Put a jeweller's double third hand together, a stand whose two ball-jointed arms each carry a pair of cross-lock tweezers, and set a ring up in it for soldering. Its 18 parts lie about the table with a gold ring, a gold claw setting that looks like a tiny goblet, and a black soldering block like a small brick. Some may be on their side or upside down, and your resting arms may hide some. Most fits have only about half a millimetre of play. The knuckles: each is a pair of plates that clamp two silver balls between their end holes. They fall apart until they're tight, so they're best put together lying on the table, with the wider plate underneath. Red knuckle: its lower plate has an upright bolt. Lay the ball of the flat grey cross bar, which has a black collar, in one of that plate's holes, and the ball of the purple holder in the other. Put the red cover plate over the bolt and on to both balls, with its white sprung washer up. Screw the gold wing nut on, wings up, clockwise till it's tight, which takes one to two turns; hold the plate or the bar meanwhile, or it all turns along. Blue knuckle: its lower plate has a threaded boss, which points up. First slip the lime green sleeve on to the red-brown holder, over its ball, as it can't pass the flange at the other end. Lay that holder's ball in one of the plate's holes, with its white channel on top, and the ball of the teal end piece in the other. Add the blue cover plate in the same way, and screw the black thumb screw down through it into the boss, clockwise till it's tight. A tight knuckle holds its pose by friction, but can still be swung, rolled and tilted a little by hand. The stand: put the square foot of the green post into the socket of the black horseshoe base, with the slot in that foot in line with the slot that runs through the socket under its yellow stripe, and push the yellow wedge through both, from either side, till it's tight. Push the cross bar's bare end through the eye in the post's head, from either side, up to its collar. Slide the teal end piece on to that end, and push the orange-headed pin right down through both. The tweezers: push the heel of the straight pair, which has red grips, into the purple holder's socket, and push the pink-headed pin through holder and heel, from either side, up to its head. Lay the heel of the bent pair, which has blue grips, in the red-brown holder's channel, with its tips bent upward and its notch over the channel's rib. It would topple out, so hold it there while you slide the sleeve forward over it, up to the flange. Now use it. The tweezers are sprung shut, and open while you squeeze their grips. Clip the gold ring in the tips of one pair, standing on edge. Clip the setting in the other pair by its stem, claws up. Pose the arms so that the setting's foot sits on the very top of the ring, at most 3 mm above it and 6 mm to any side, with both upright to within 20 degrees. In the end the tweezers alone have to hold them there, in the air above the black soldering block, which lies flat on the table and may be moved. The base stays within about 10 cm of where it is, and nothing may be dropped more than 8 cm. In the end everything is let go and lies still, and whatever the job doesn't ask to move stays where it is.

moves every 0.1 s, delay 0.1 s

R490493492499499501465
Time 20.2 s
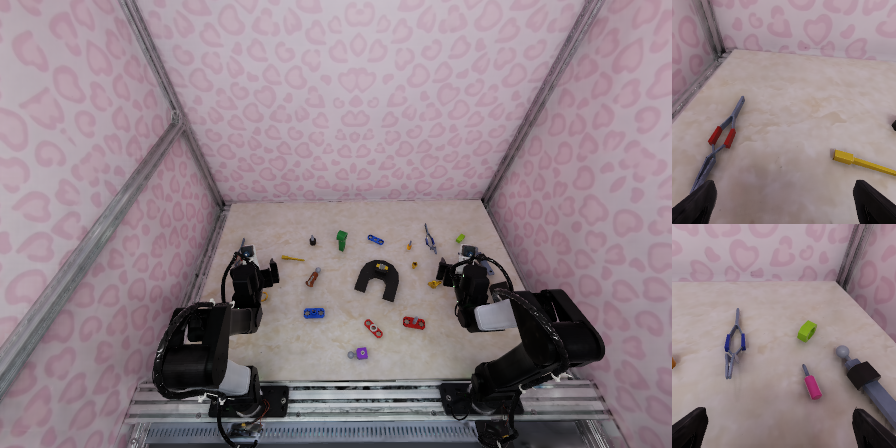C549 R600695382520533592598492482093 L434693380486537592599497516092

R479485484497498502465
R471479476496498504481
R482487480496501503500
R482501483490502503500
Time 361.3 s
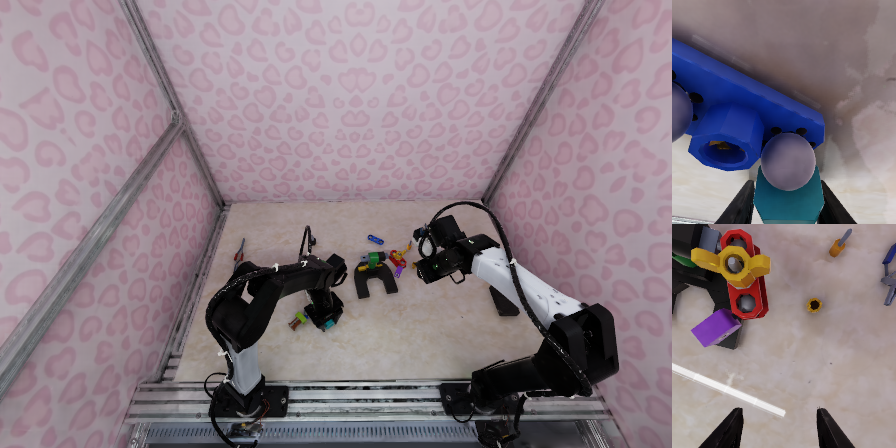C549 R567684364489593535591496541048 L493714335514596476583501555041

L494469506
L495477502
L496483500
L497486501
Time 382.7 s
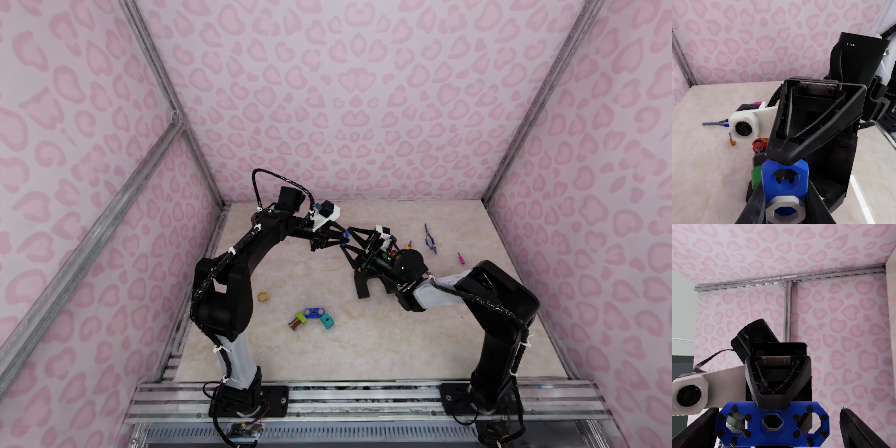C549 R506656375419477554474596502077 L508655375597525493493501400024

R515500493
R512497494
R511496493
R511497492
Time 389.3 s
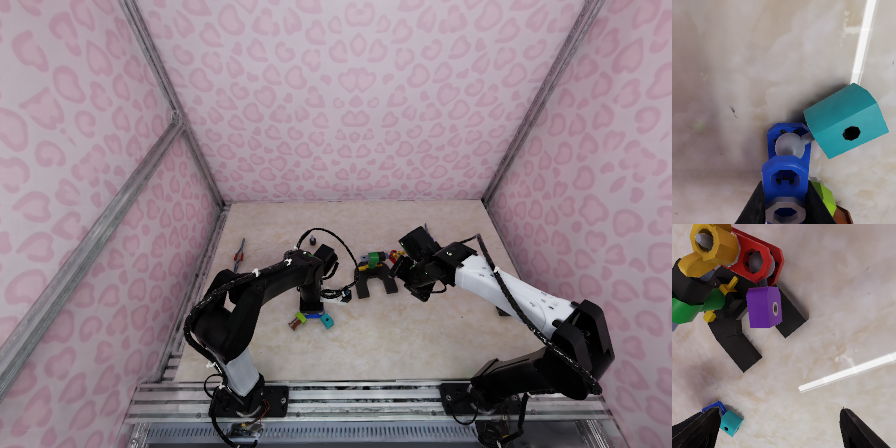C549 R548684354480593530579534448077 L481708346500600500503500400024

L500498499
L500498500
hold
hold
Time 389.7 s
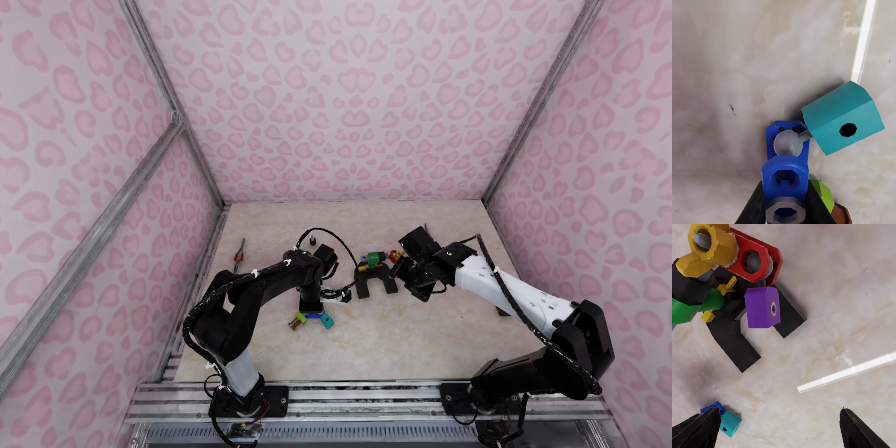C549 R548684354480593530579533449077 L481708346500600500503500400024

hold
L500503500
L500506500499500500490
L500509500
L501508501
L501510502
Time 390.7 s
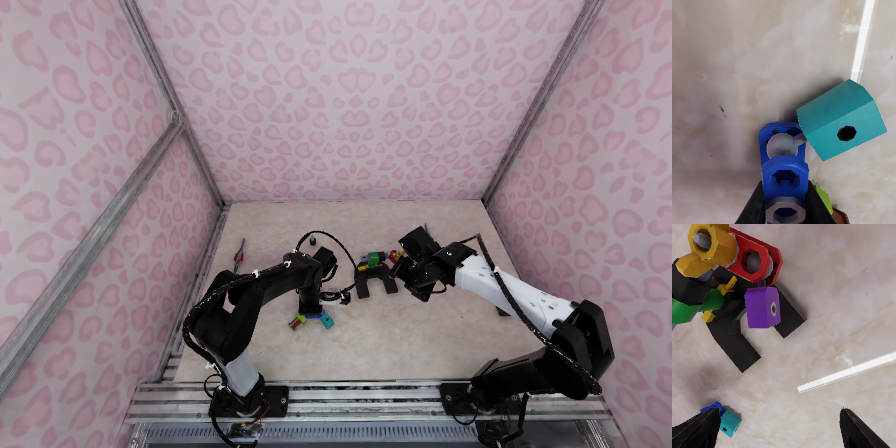C549 R548684354480593530579533449077 L480710345499600500503500400024

L501508503
L501508502
L501508502
L501507501
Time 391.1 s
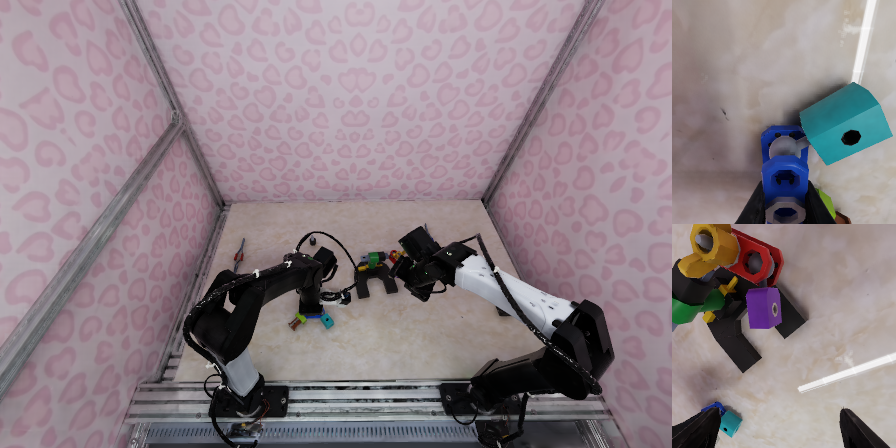C549 R548684354480593530579534449077 L481711345500600500503500400024

L501504501
hold
L500501501499500500514
L500501500499500500512
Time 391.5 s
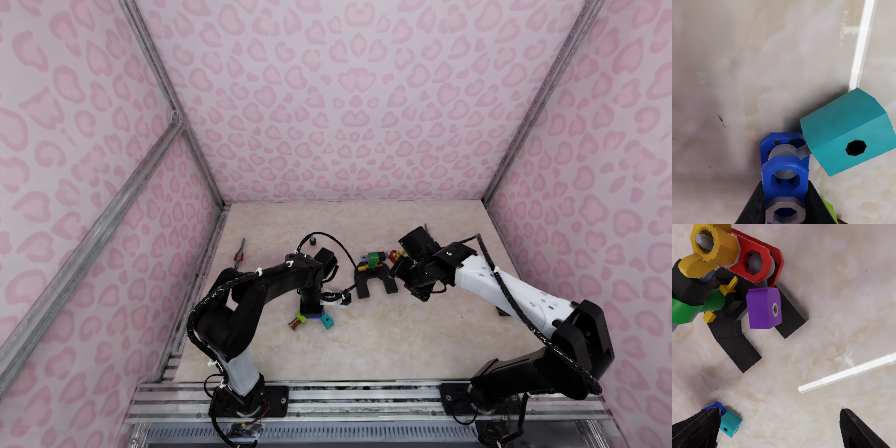C549 R548684354480593530579534449077 L481712345500600499503499400024

L500491500500500500511
L500479501
L500468501
L501460503
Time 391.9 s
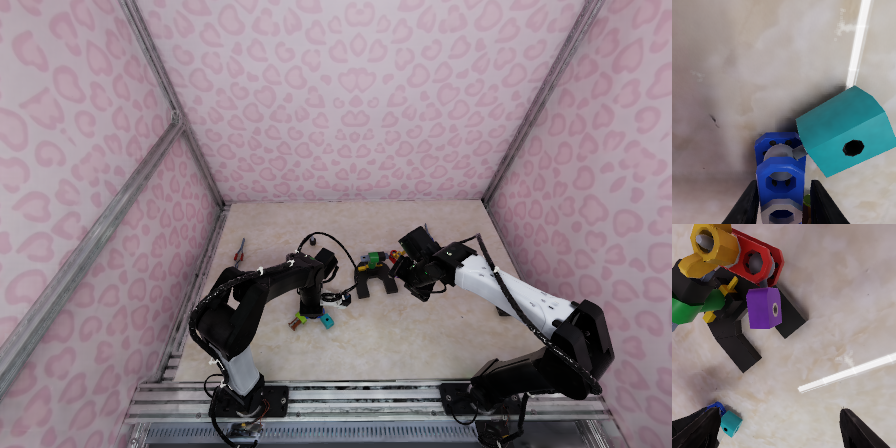C549 R548684354480593530579534449077 L481711345499600497503497400035

L500466501
L499476499
L497485497
L498488498
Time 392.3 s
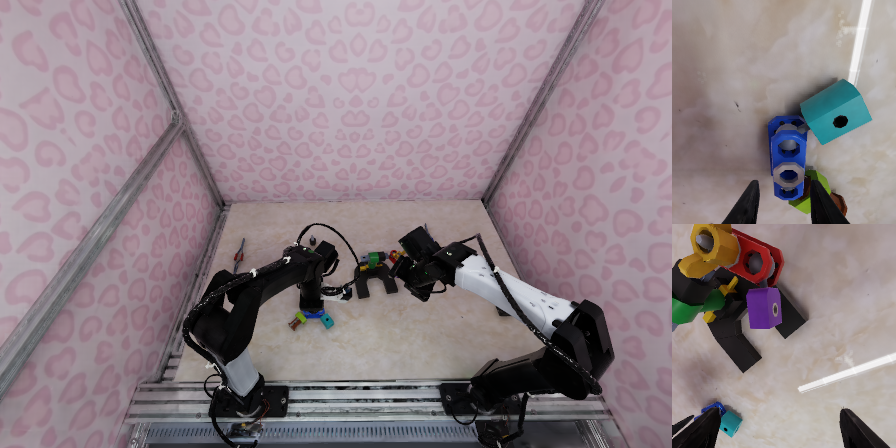C549 R548684354480593530579534449077 L481705346499600498503498400035

L500488500
L500488501
L501489502
L501492502
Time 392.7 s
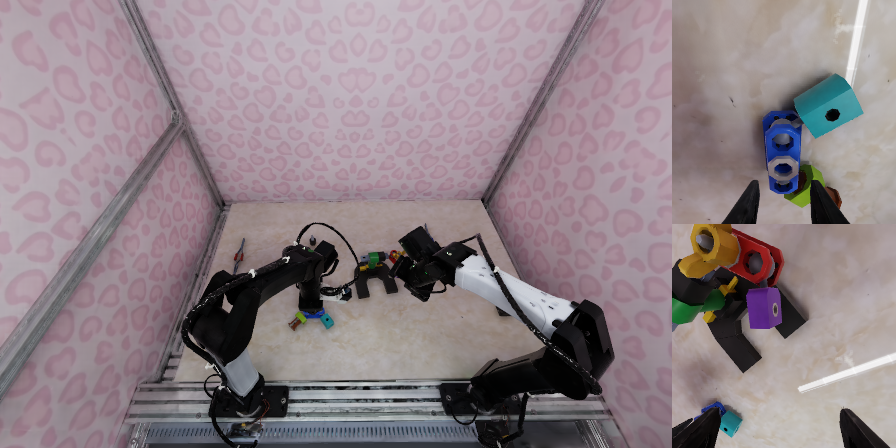C549 R548684354480593530579534449077 L481704345499600498502498400035

L500496501
hold
hold
hold
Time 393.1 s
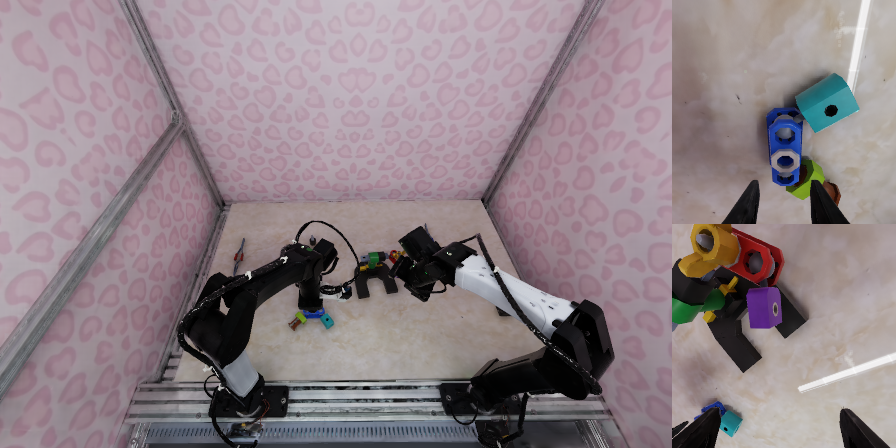C549 R548684354480593530579534449077 L481702346500600499502499400035

hold
R490494510503495500460
R481488520506490500460
R476485524508487500469
R473487526510484500489
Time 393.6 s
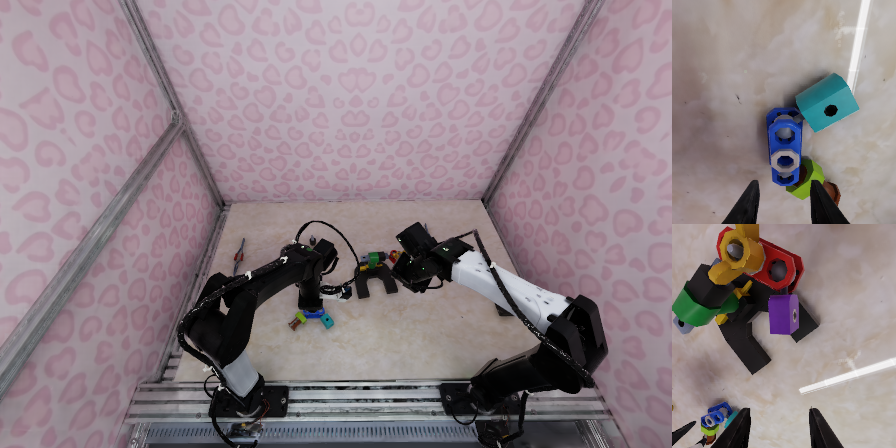C549 R545682358478592532580536452036 L481702346500600499502499400035

R471490527511482499494
R473493525511483499500
R471494527512482499500
R469493528513481499500
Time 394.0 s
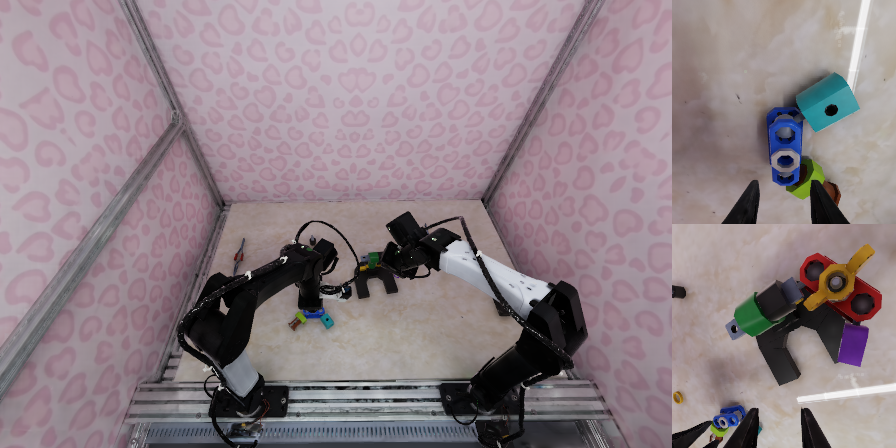C549 R537679367474589537586539468028 L481702346500600499503499400035

R471493526512483500500
R468494527514482500500
R467495528515481499500
R470495526514483499500
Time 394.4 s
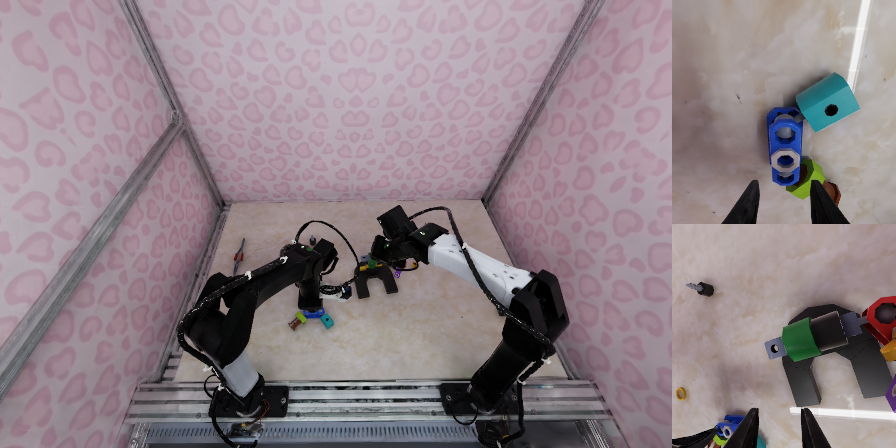C549 R528678375468585542590541485028 L481702346500600499503499400035

R468495528515483499500
R466495528516482499500
R469495525514484499500
R467497525515483499500
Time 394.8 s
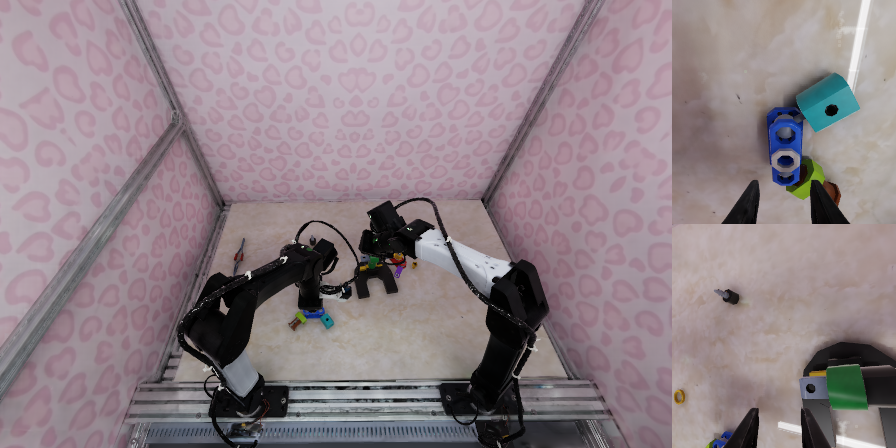C549 R520678384463580547592540504028 L481702346500600499503499400035

R465498527517482498500
R469497523515485499500
R467499524517484499500
R465500525518483498500
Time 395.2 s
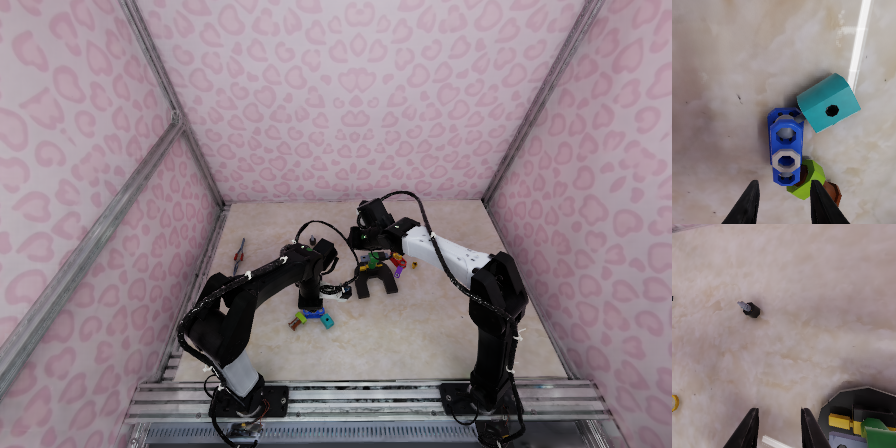C549 R511679391458575550591536521028 L481702346500600499503499400035

R469498523516485499500
R466501523517485499500
R465503523519484498500
R469501520517486499500
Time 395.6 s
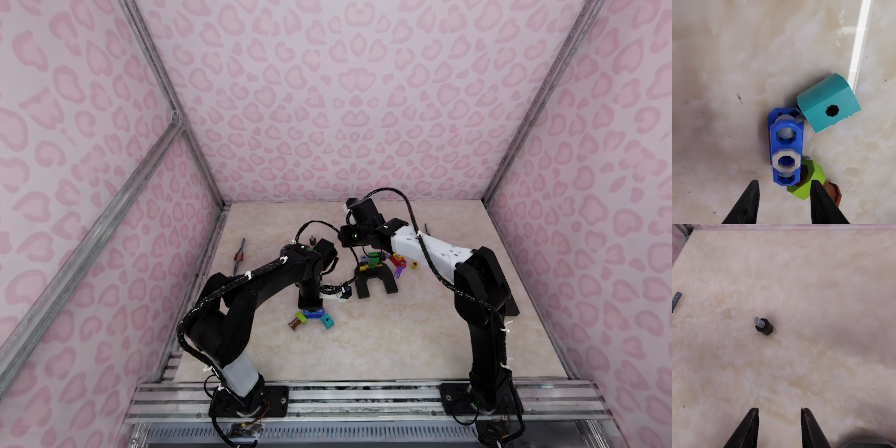C549 R503681398453570554588530537028 L481702346500600499503499400035

R467505520518485499500
R466507521520485498500
R470503518518487499500
R469509517519487499500
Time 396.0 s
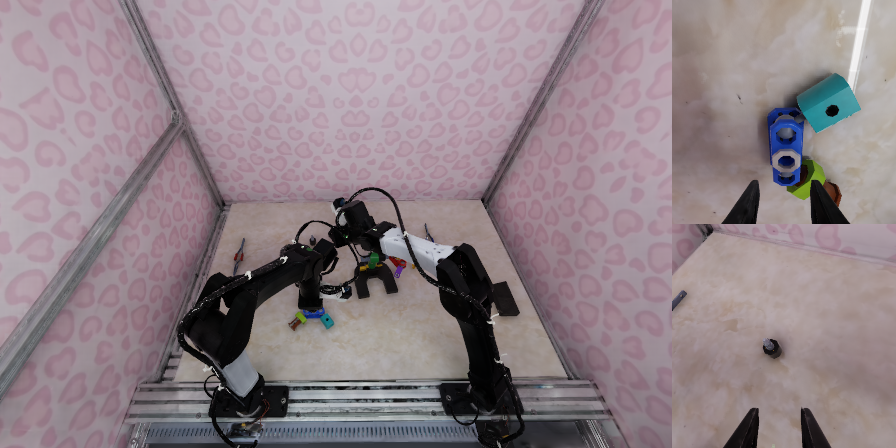C549 R495686404448564557583521552028 L481702346500600499503499400035

R469511516519486499500
R470509517518488499500
R476513512515490500500
R482512507513492500500
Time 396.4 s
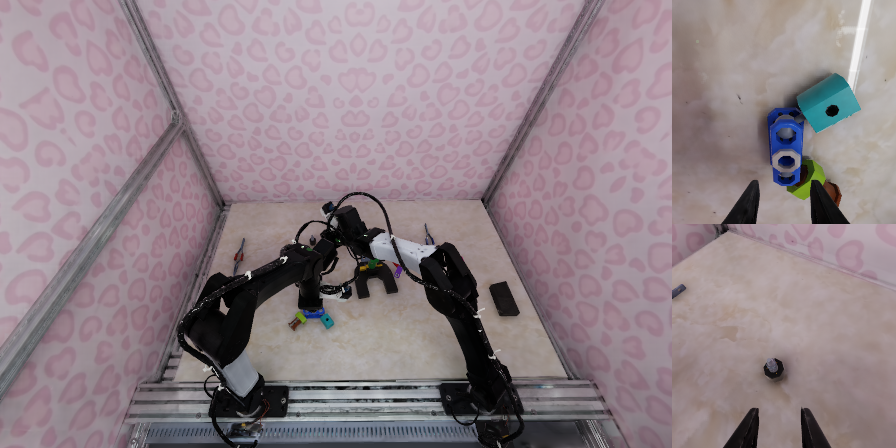C549 R488692409444558559577510563028 L481702346500600499503499400035

R485509505511493501500
R488511503509494501500
R490515501507495500500
R492516499505495500500
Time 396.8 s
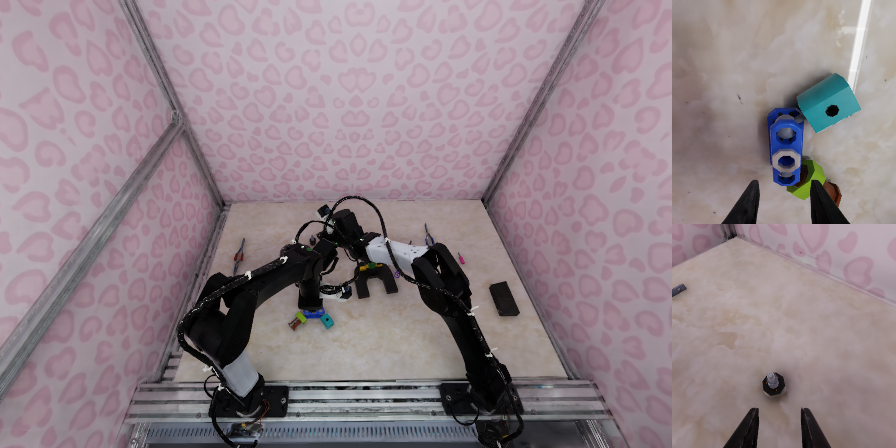C549 R485694411441552562574505567028 L481702346500600499503499400035

R493516498504496500500
R494517497504496499500
R494518497503496499500
R494519496503496499500
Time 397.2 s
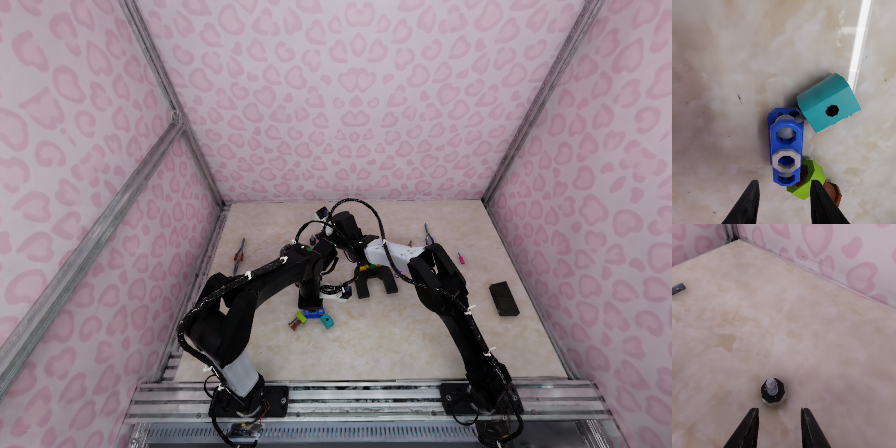C549 R483696412440550562573502569028 L481702346500600499503499400035

R495517496502497499500
R496513495502497499500
R497511495
R497510495
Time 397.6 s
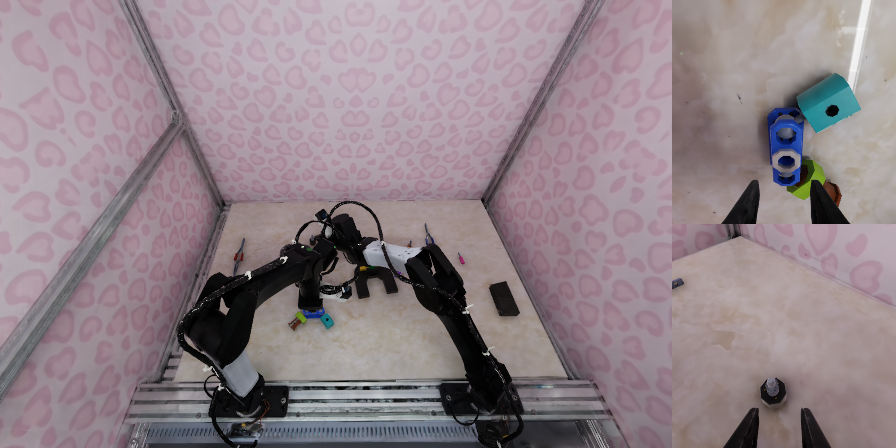C549 R483698413439549562572501569028 L481702346500600499503499400035

R498510495
R498511495
R498510496
R498507497
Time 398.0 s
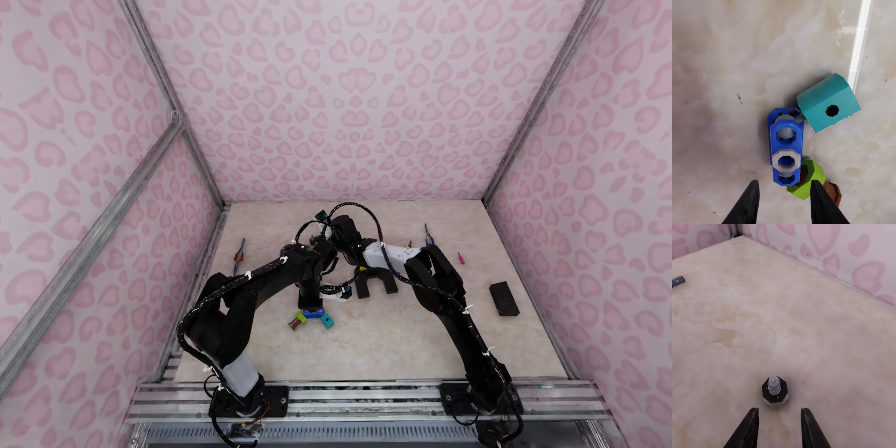C549 R482700412439549562571500570028 L481702346500600499503499400035

R499503499
hold
hold
hold
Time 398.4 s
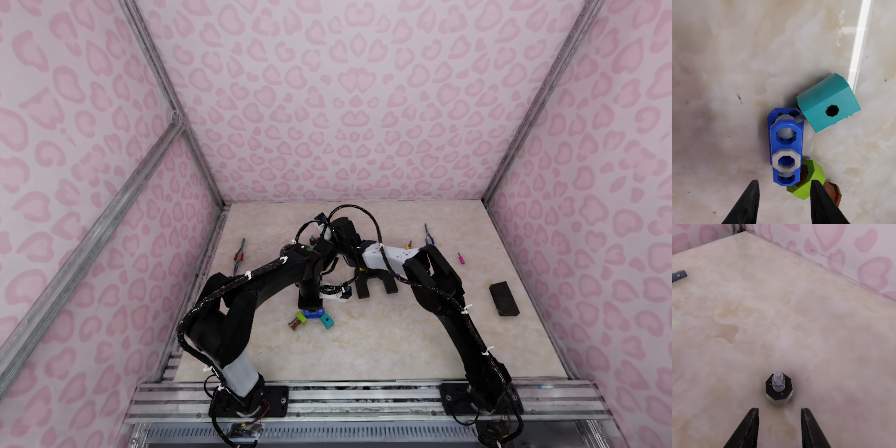C549 R482701411438549562570499571028 L481702346500600499503499400035

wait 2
R495504506
R490508510
R488509512
R489506511
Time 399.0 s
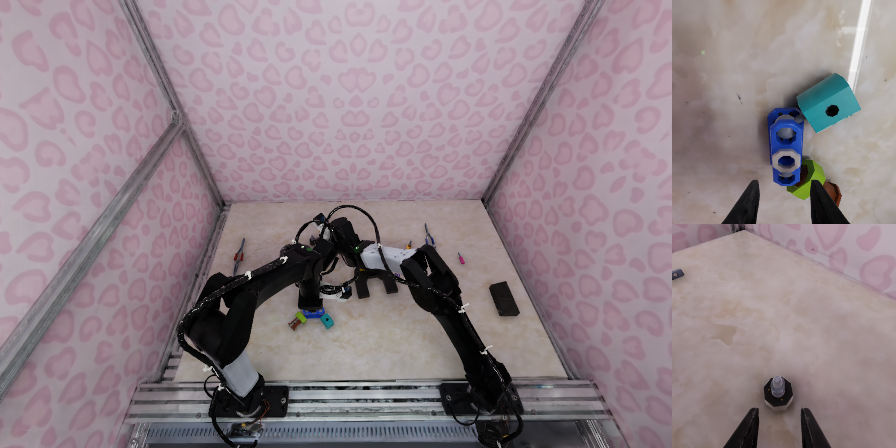C549 R480704413438549562570499571028 L481702346500600499503499400035

R491501509
R491498508
R492498507
R492500506
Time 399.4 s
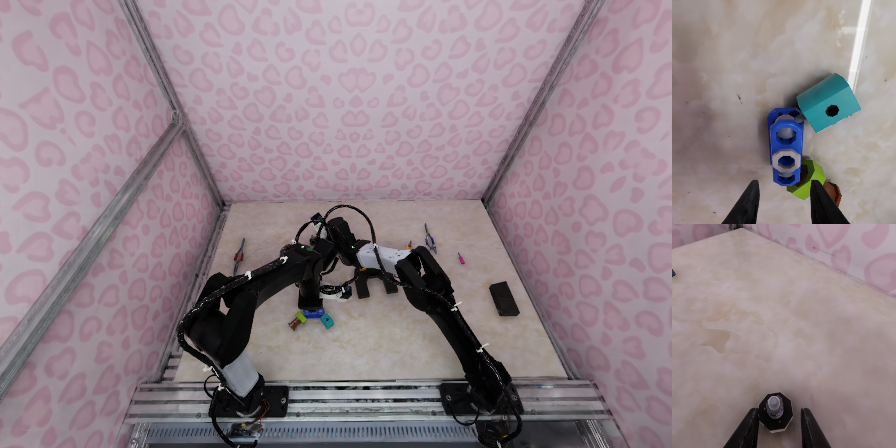C549 R478706416438549562570499571028 L481702346500600499503499400035

R493502505
R495501504
R496500503
R496499503
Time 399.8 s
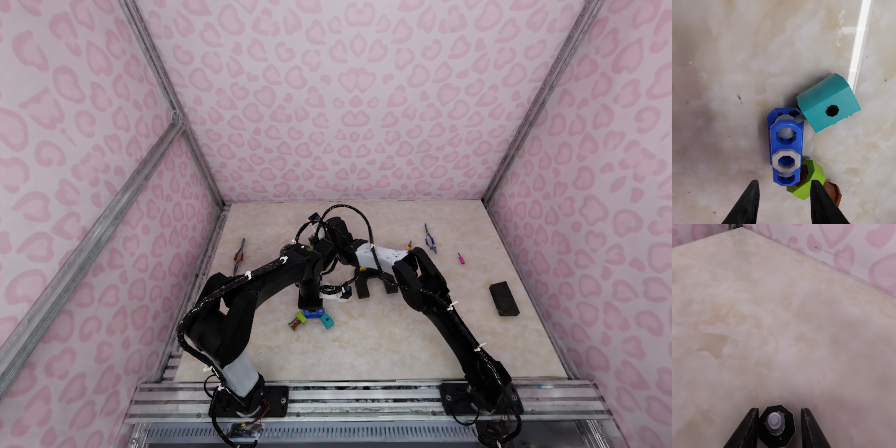C549 R476707417438549562570499571028 L481702346500600499503499400035

R497497503
R498497502
R499496501
R498496501
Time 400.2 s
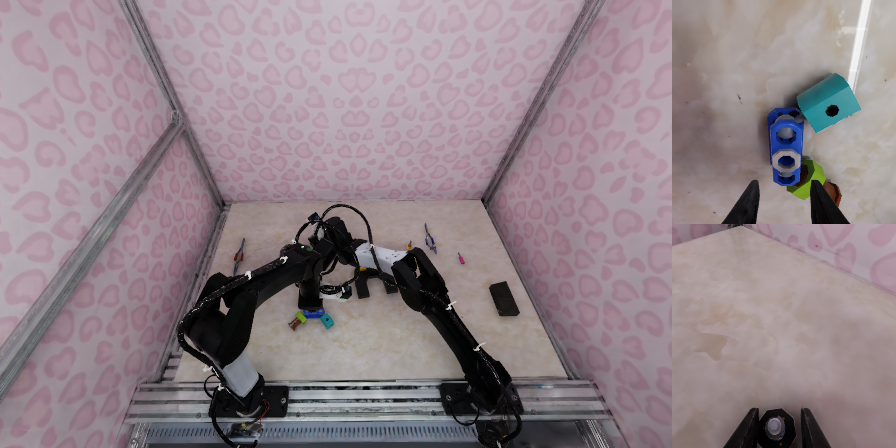C549 R475708418438549561570499571028 L481702346500600499503499400035

R498496502
R499496501
hold
hold
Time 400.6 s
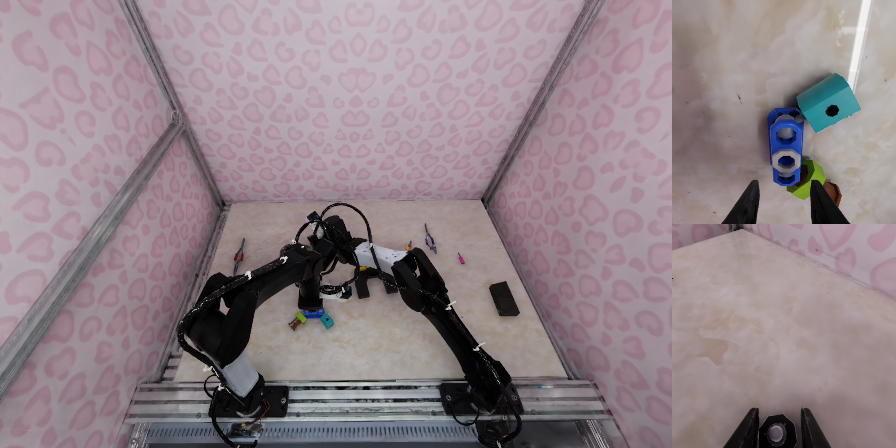C549 R475707418438549561570499571028 L481702346500600499503499400035

hold
hold
R500499501500500500473
R500499501500500500473
